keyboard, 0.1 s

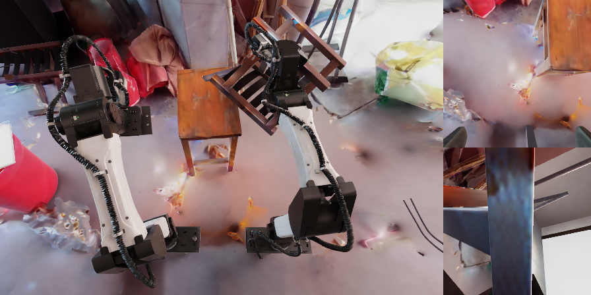R 194 518 574, 32 22 92, 45 -89 6, 19. L -245 555 357, -8 85 52, 99 3 10, 94. Camera 821, 0 89 45, 100 0 0

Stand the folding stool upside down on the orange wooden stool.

R> a11 r3 q1 l1 x19 L> r1 s1
